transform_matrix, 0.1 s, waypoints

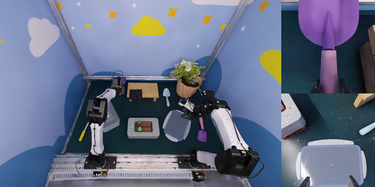R 259 -242 204, 30 48 -82, 85 -52 0, 47. L 575 228 74, 68 -5 -73, -4 -100 4, 23. Camera -121 65 880, 63 -2 -78, -1 -100 2
right matrix: 0.429 0.852 0.299 0.259 0.703 -0.523 0.482 -0.242 0.568 0.004 -0.823 0.204; gripper: 0.047
left matrix: 0.732 -0.041 0.680 0.575 -0.006 -0.999 -0.054 0.228 0.682 0.035 -0.731 0.074; gripper: 0.023

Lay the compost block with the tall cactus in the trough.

right matrix: 0.421 0.858 0.295 0.259 0.708 -0.514 0.483 -0.242 0.566 0.005 -0.824 0.203
left matrix: 0.774 -0.026 0.633 0.567 -0.011 -1.000 -0.027 0.234 0.633 0.014 -0.774 0.042; gripper: 0.015
